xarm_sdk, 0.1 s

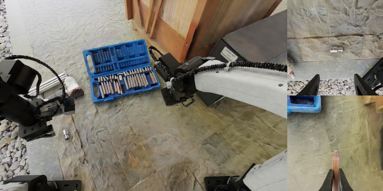R 317 -134 63, 27 -10 -96, 25 -95 17, 11. L 192 309 113, 0 -2 -100, -90 -44 1, 58. Camera 45 4 561, 50 -2 -86, -2 -100 1
right.set_servo_cartesian([317.5, -133.6, 63.1, 169.8, -13.2, 17.2])
right.set_gripper_position(96)
left.set_servo_cartesian([191.9, 308.6, 112.6, 179.5, -0.8, -63.9])
left.set_gripper_position(522)

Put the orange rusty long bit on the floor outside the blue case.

right.set_servo_cartesian([304.6, -146.0, 52.0, 171.7, -16.8, 18.4])
right.set_gripper_position(0)
left.set_servo_cartesian([191.7, 308.6, 112.6, 179.4, -0.8, -63.9])
left.set_gripper_position(526)
